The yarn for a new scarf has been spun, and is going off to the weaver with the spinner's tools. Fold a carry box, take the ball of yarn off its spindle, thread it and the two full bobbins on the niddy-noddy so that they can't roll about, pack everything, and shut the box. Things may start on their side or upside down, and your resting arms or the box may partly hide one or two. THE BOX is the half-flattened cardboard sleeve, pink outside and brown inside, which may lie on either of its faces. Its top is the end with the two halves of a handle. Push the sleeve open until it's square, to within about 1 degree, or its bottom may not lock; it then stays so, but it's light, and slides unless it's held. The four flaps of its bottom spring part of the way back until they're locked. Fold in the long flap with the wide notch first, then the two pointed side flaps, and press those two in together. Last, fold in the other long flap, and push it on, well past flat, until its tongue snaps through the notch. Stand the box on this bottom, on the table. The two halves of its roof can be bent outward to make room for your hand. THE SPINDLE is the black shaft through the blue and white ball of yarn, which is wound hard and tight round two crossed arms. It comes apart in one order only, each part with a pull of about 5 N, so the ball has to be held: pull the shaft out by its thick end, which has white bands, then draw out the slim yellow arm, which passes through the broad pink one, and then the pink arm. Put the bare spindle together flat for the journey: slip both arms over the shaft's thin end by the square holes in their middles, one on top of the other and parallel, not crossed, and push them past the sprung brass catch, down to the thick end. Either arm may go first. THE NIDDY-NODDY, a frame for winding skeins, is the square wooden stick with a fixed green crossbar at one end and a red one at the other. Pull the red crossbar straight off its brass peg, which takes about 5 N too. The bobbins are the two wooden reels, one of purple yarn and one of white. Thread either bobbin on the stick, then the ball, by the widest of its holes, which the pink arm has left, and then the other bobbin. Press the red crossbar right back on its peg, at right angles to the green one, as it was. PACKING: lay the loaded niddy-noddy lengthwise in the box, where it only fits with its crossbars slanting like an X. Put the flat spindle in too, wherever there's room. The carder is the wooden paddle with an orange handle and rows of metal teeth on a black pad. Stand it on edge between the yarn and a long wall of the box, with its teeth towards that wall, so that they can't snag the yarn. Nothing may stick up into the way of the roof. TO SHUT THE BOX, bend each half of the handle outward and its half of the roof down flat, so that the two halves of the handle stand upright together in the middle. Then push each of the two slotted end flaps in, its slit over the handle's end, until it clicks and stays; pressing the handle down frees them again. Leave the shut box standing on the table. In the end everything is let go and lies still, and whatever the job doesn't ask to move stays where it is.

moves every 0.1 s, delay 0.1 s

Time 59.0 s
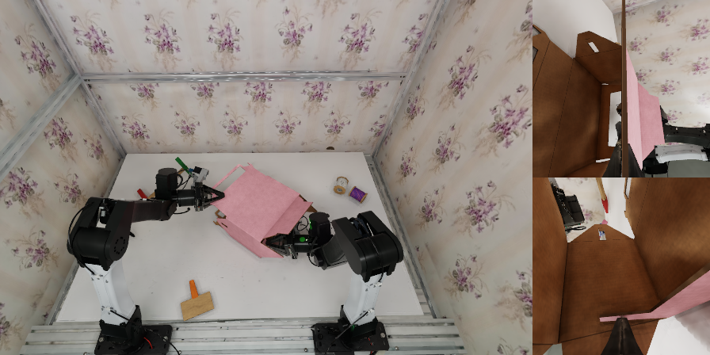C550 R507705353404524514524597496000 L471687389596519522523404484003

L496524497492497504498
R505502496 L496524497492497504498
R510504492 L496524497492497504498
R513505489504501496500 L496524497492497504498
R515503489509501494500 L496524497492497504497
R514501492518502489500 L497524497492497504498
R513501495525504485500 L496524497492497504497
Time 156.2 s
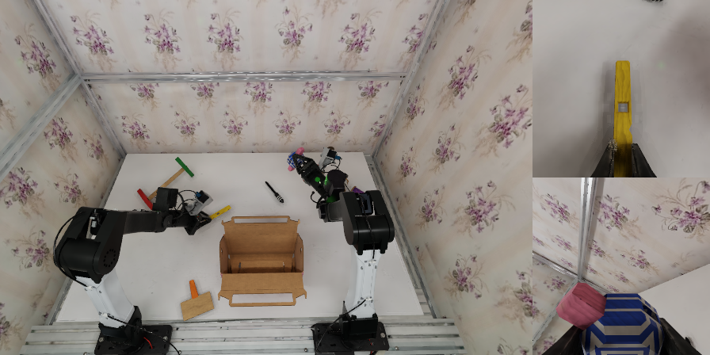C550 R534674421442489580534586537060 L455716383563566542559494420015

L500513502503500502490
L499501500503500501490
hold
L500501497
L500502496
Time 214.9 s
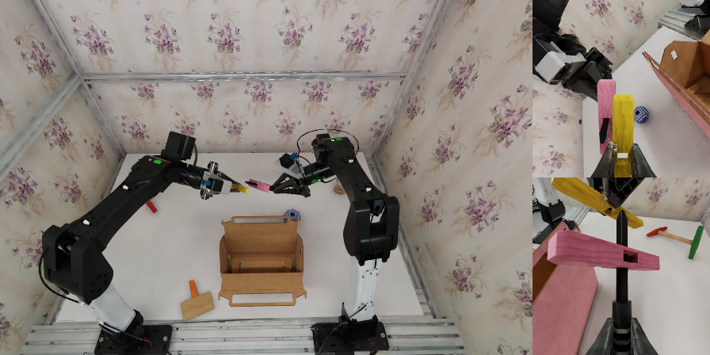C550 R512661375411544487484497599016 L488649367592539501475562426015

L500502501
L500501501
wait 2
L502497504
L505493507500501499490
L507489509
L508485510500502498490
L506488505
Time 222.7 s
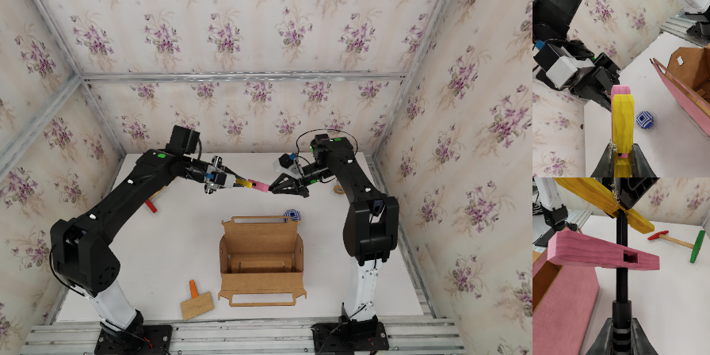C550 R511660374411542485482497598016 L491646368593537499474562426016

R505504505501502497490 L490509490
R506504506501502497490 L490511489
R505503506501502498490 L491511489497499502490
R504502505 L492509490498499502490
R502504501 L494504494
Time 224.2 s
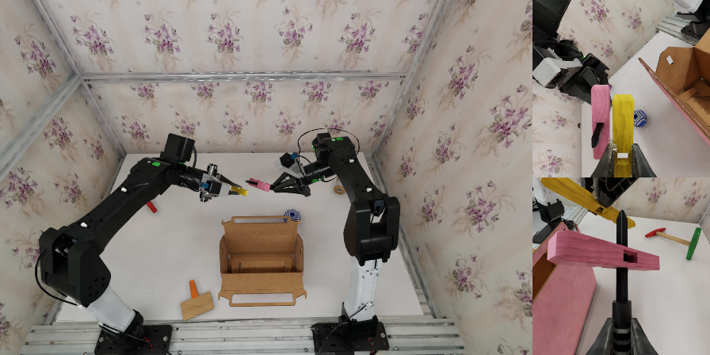C550 R512661375411544488484495599016 L488648364593538499474562426016

hold
hold
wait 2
L503497506
L506493511
L508490516501500499490
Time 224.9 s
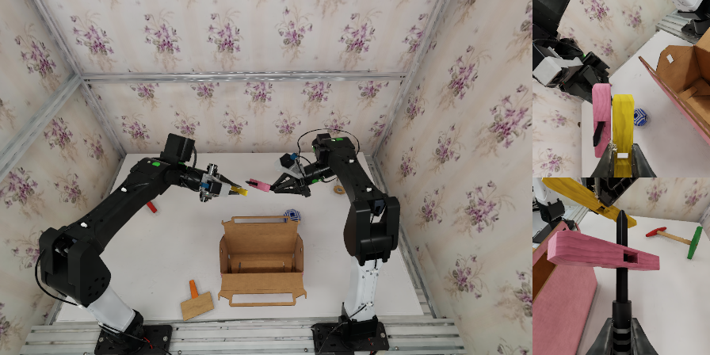C550 R513661375411544487484496599016 L488648365593538500474562426016

L510489520
L508496514
L506499508
L504502503
L503502502
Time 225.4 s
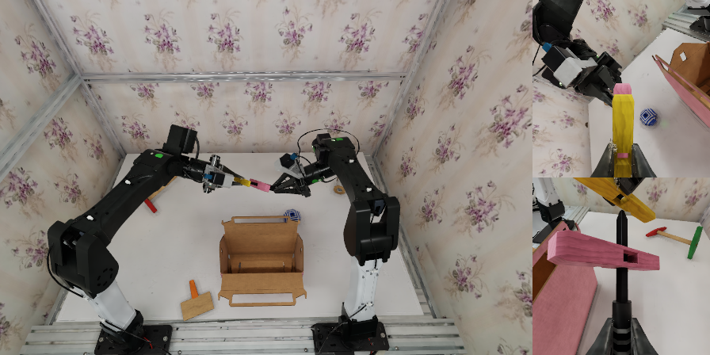C550 R513661375411544487484496599016 L490645369593537501475564428016

L503501502
L504501502
L503501502
L502501501
hold
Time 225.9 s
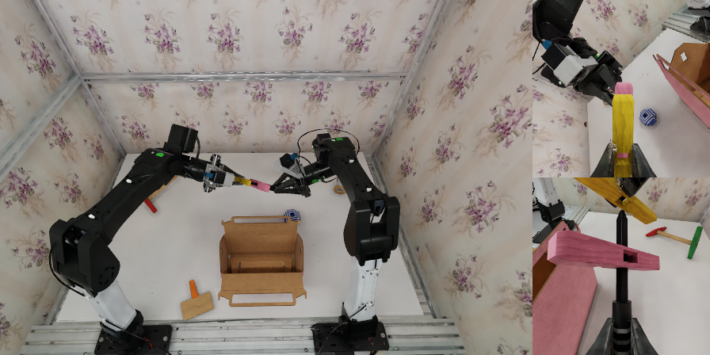C550 R513661375411544487484496599016 L491645370593537501475563426016

hold
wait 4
L504502500
L507504500
L509506501
L511507501
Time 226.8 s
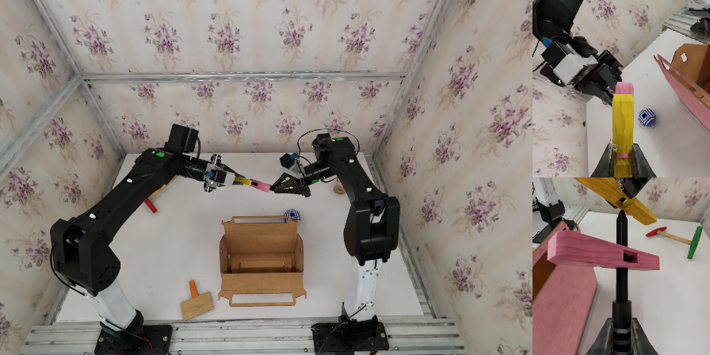C550 R513661375411544487484496599016 L491645370593537501475562426016

L512510502
L512512503
L514514503
L517516504
R497497499 L520519503
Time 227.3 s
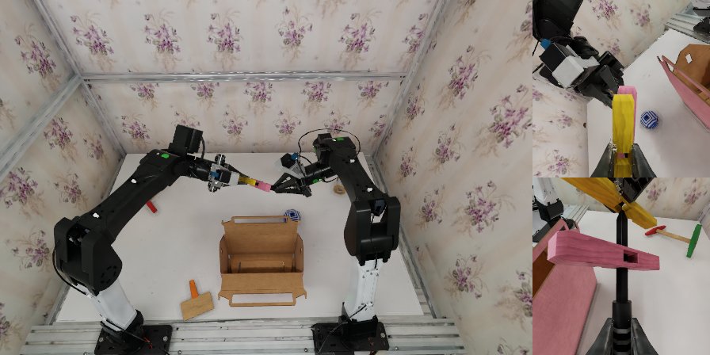C550 R514661376412545489485496599016 L494646371593537501476562425016

R494495497 L522521502500501501490
R489491495500497504490 L523524501
R485486492500496507490 L525526500500502502490
R481481490501495509490 L527528499500503502490
R478476488501495511490 L529529497499503502490
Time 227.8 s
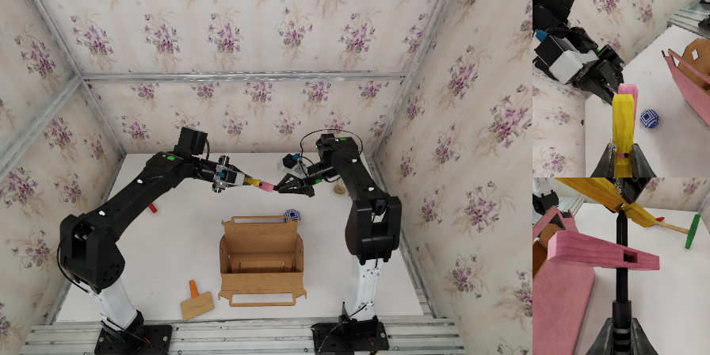C550 R517664377414549490487497599016 L496649373592538503477560423016

R474471486501494513490 L531531496499504502490
R470467484502493515490 L533533496499504502490
R466463482502492517490 L535536495499505503490
R462458480502491520490 L537538494499505503490
R459454478502490522490 L538539493500506503490
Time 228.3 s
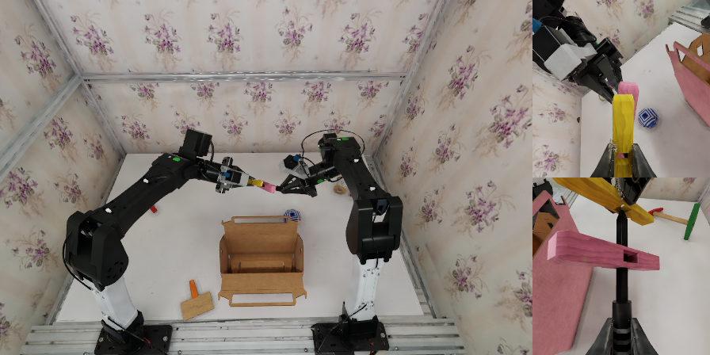C550 R519666378416554492489497599016 L498653375592540503478557421016

R456450476502490524490 L539539492500506503490
R454448475501489525490 L538536490501506502490
R500500500500500500490 L500500500500500500490
R500500500 L500500500
R499499499 L500500499
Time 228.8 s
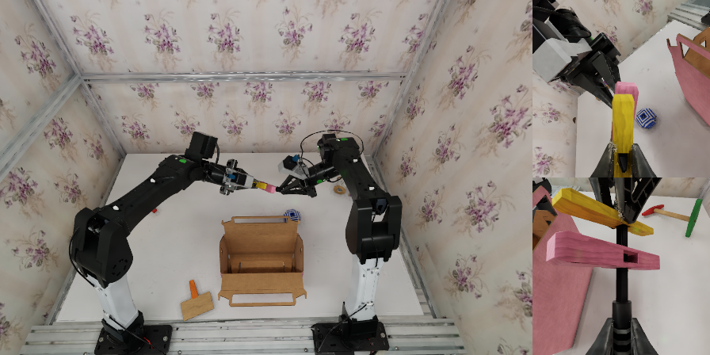C550 R519667378416554492489498599016 L500656375591541502477557421016

R498498499
R498498499
R498498499
R498498499 L495494496
R498498499 L489488493502502499490
R498498500 L483482490504503498490
R499497500 L480475487505504497490
R501497501 L476469486506503497490
R502498502 L474465485508503496490
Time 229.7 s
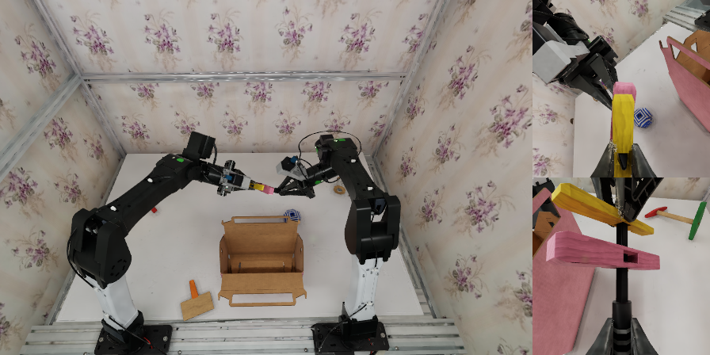C550 R517667377416554490487498599016 L496654373591541501475556421016

R502498502 L478468482508504496490
R502498502 L482473480507505496490
R502498502 L487480482506505496490
R502498502 L491488484504504497490
R502498501 L493494485503503497490
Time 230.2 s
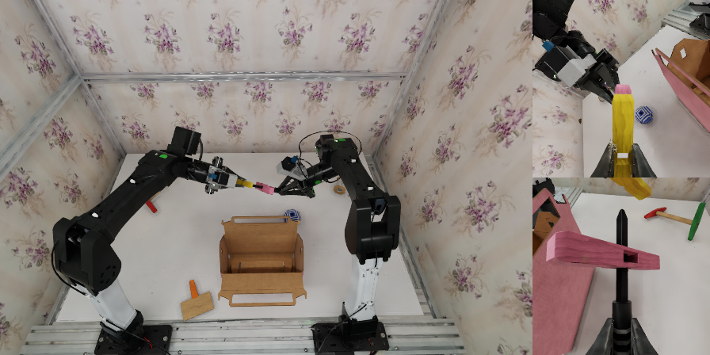C550 R517667378416553490487497599016 L491648370592539501475561425016

L493499484502502498490
L493500484502502498490
L494497487504502497490
L495496488505502497490
L496494491505502497490
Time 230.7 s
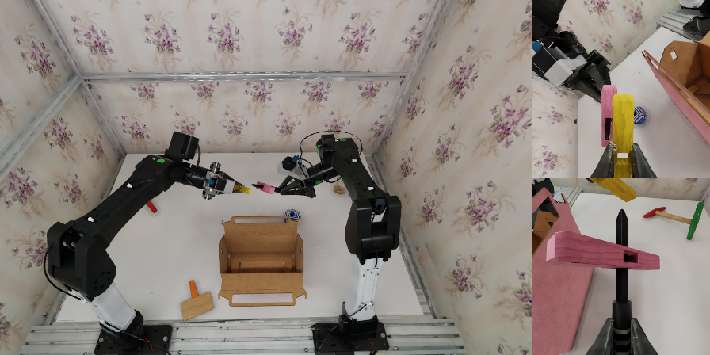C550 R518667378416553491487497599016 L489651366592540500474559423016

L497492493505502497490
L497491494505502497490
L497492494504502497490
L497492494504502497490
L497492495504501497490
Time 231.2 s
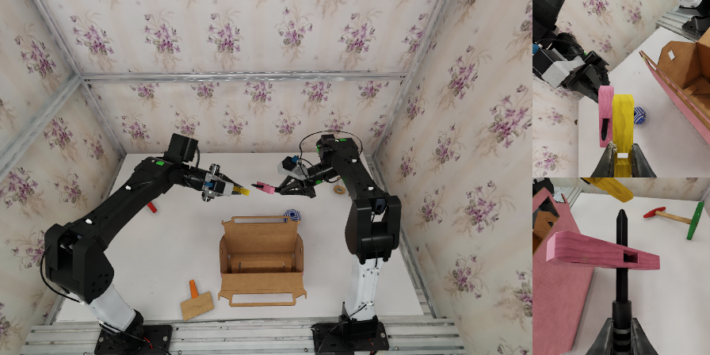C550 R518667378416553491487497599016 L489650365592539500474561425016

L498494497503501498490
L499498499
hold
L500502501
L500502501
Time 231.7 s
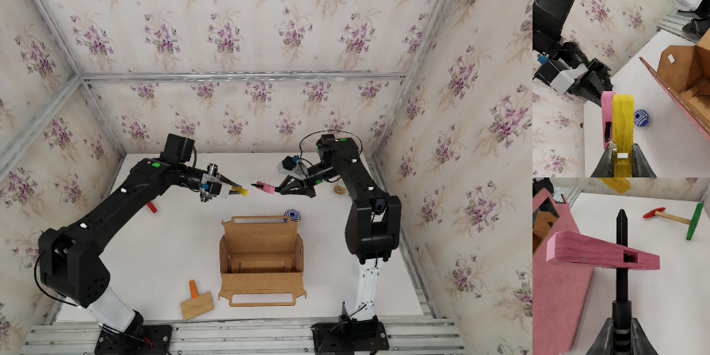C550 R518666378416553491487497599016 L489648364593537500475564427016

L500502501
L500502501
L500502501
L501502501
L501502501
L500502501
L500502501
L501502501
L501502501
L500502501
L500502501
L500502501
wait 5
L504502504499500499490
L507504509
L510505513499501498490
L512503515500502497490
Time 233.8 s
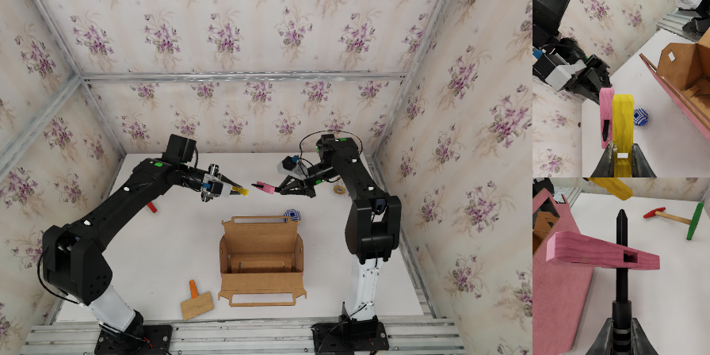C550 R518666378416553491487497599016 L489652367592538499474561425016

L513498514501502496490
L512494511502502496490
L511492508502502496490
L508490505502502496490
L509491504502502496490
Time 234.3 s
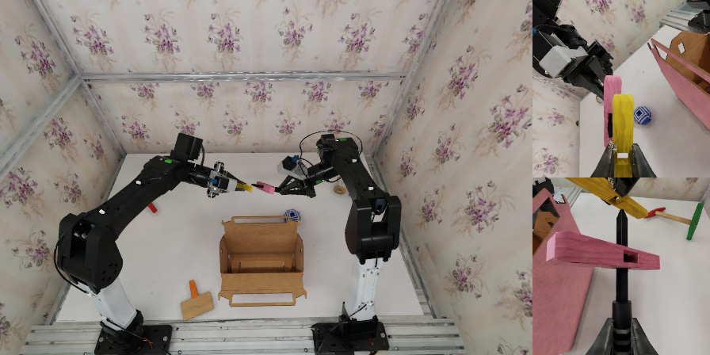C550 R518666378416553491487497599016 L492654372593537499475561424016

L509493504502503496490
L510494505502503496490
L511495505501503496490
L509493502501502497490
L508491500502502497490
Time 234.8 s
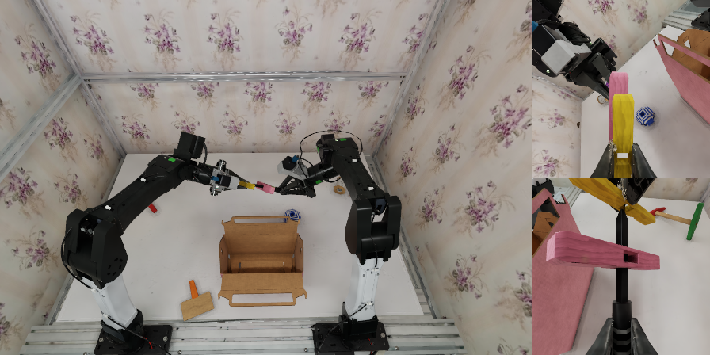C550 R518666378416553491487497599016 L493655375593536498476560424015

L507490498502502497490
L507490498502502497490
L506491497502503497490
L506491497502503498490
L505492497502502498490
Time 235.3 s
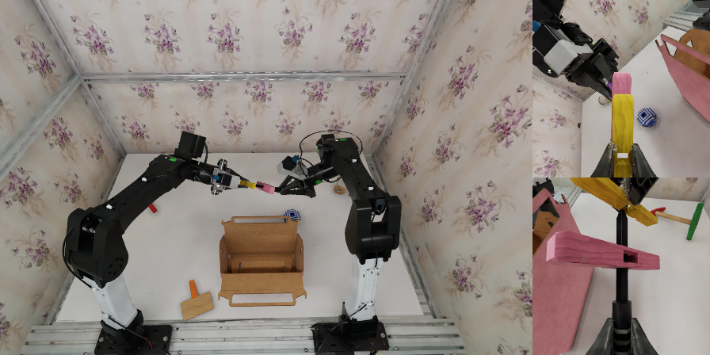C550 R518666378416553491487497599016 L494654375594534498476562425016

L503496498
hold
hold
hold
hold
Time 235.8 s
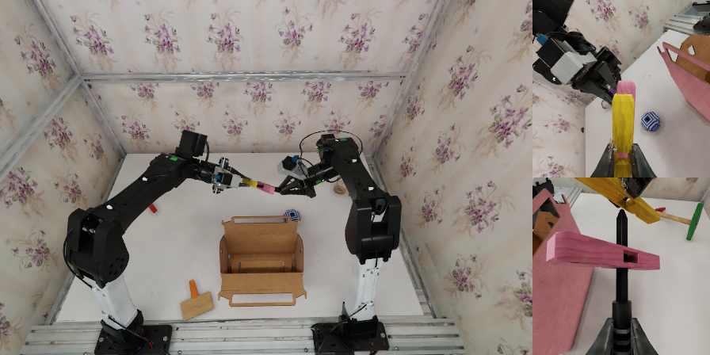C550 R518666378416553491487497599016 L495652374594533497476563426015

hold
L500502499
L499502499
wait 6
L500499499500500499490
L499499498
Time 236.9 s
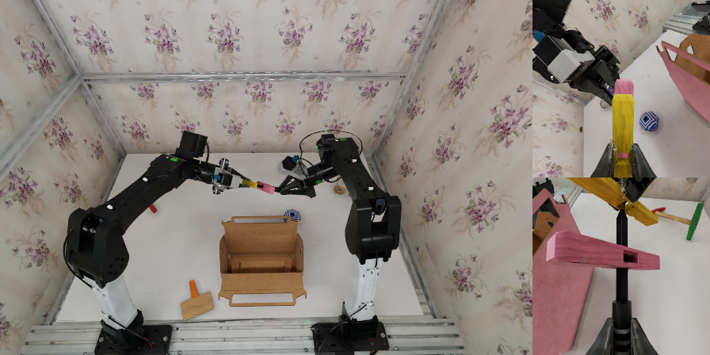C550 R518666378416553491487497599016 L495653374594533497476562426015

L499498498500501498490
L500495498
L500493499
L499494499
L499495499
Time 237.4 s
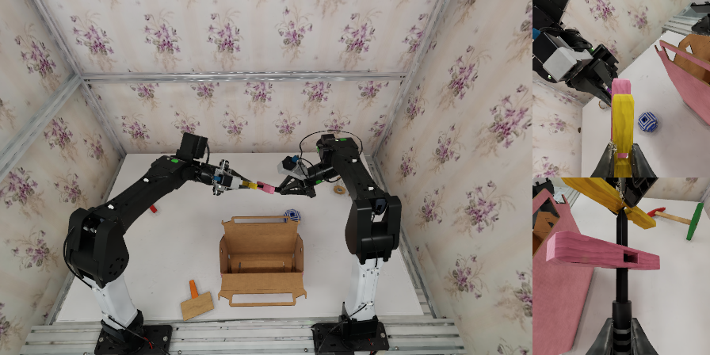C550 R518666378416553491487497599016 L495654374594533496476562425016

L499495499
L499496499
L499497499
L500498500
hold
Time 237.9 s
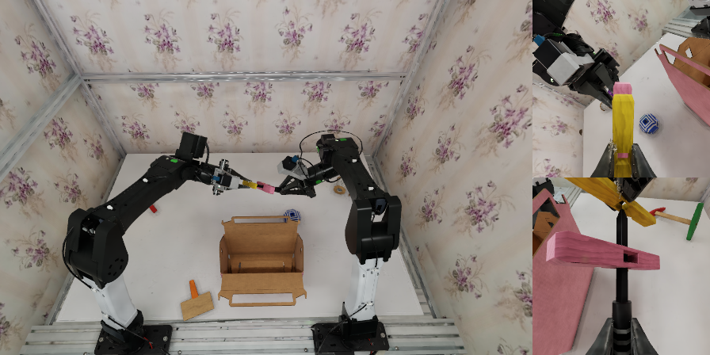C550 R518666378416553491487497599016 L495653373595531496476563426015

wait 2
L503502501
L507503502
L509505502
L512507502
L514510503
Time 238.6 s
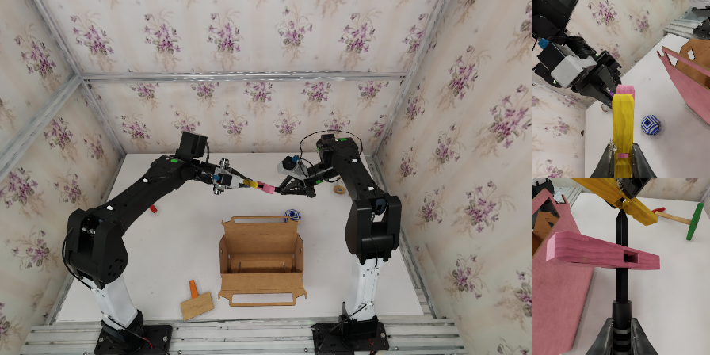C550 R518666378416553491487497599016 L496652373595530496476564426015

L515514505
L519517506
R497500499 L522521506499499503490
R494497498500499501490 L524527506498500504490
R490494496500498502490 L526531504497500504490
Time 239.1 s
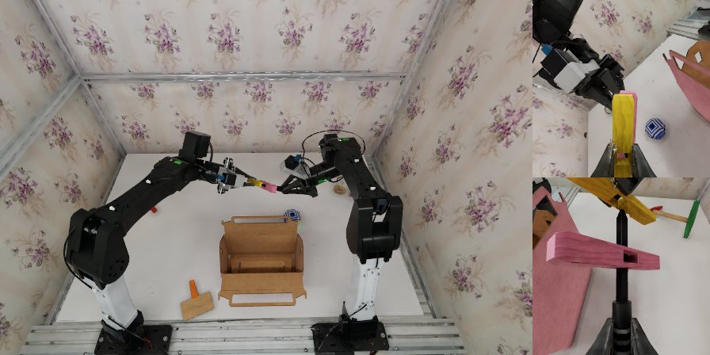C550 R520667379416554493489497599016 L499652374595530497478564427016

R485489494500497505490 L528534502497501505490
R480484492500496508490 L531536501497501505490
R475479490501495510490 L533539500497502505490
R470475488501494513490 L536542499496503505490
R465470486501493515490 L538544497496503506490
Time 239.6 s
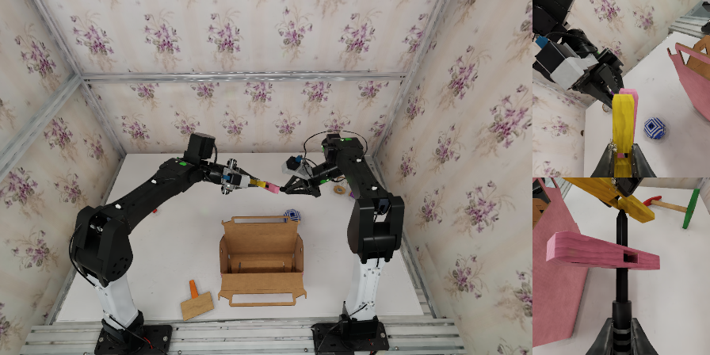C550 R523669380419559495491497600016 L501655376595531498478562425015

R461465484501491518490 L541546495496503506490
R456460481501490521490 L544547494497504507490
R451454479502489524490 L546549492497504507490
R449453478501489525490 L544547491497505506490
R447451477501489527490 L541543490498505506490
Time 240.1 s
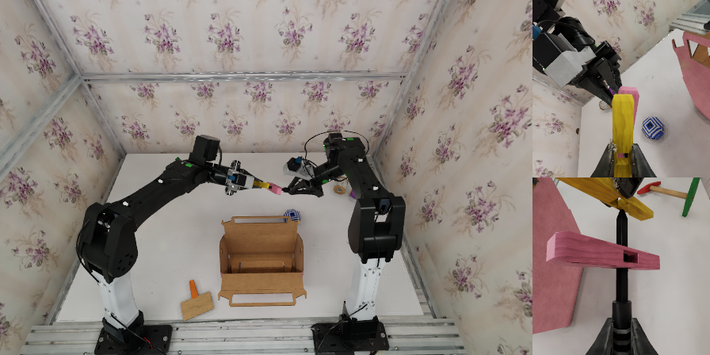C550 R526671381423564497493496600016 L504659377595532499478559422015

R445450476500488528490 L540541489499505506490
R444449476500488529490 L540539488499505505490
R444449475500488529490 L540539487498506505490
R444449475500488529490 L539539487499506505490
R444449475500487529490 L539539486499506505490
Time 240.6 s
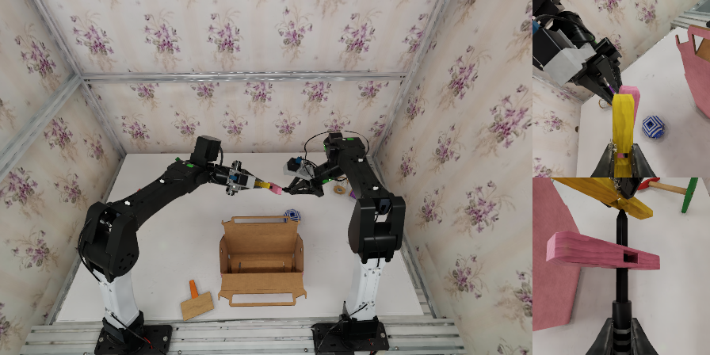C550 R526671381424565497494497600016 L504659378594533499479559422015

R444449475501487529490 L539539486499506505490
R444449475501487529490 L539539486499506505490
R444449475500487529490 L539539486499506505490
R444449475500487529490 L539539486499506505490
R444448475500487529490 L539539486499506505490
R444449475500487529490 L539539486499507505490
R500500500500500500490 L500500500500500500490
hold
R498498499 L501501499
R497498499 L502502498
R497498499 L494496495501502500490
R497498499 L487491491502503500490
R496498499 L480487488503504500490
R497499499 L475483486504504500490
L474487487504504500490
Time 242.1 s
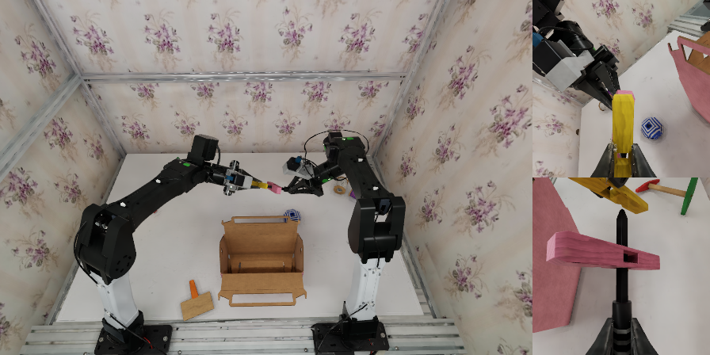C550 R525670381423564497493496600016 L500655375595532497478561424015

L478493486503504501490
L484499488501503501490
L490506488
L493510489
L494511491
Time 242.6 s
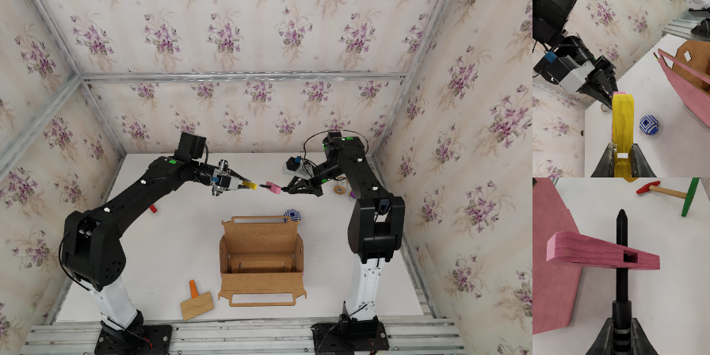C550 R525670381423564497493496600016 L495653371595532496476563426015

L495508493
L496506494
L496505495503501500490
L497503497503501500490
L498501499503501500490
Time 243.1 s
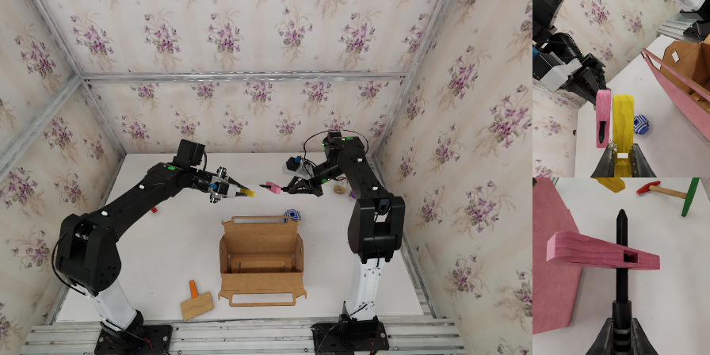C550 R525670381423564497493496600016 L493656368594533495475561425015

L498500500503500500490
hold
hold
hold
hold
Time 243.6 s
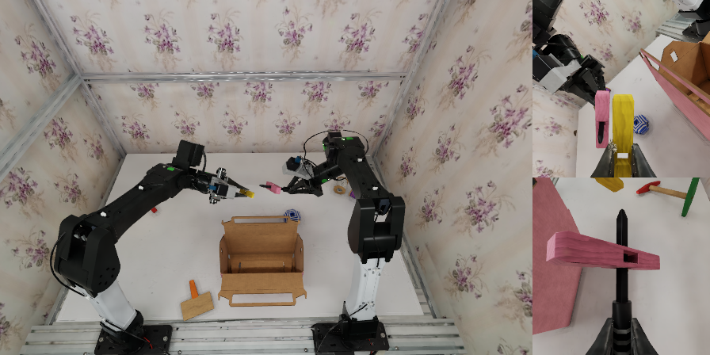C550 R525670381423564497493496600016 L493656368594532495475562426015

hold
hold
hold
hold
hold
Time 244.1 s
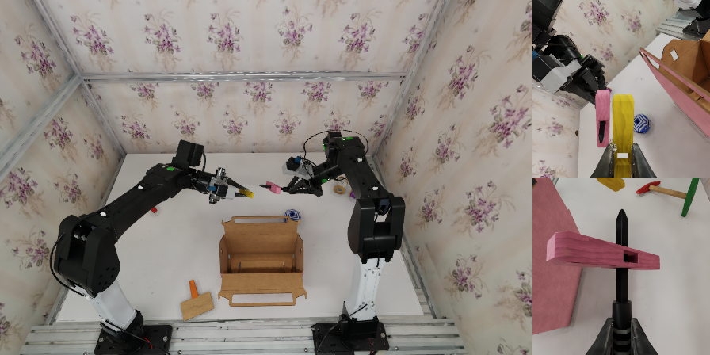C550 R525670381423564497493496600016 L493656368595532495475563427015

hold
L504502506500501498490
L508504511500502497490
L511506516500503495490
L514509519499503494490
L512507516498502496490
L512503515499503495490
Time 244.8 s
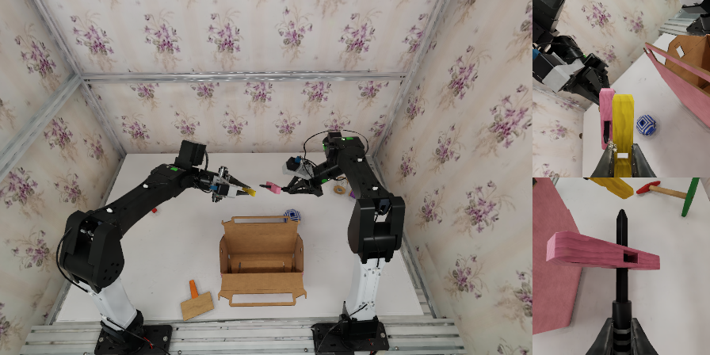C550 R525670381423564497493496600016 L495658372596529494476566428015

L512500514499503495490
L513501514499503495490
L510504511497503497490
L510504510497503497490
L510503510497503497490
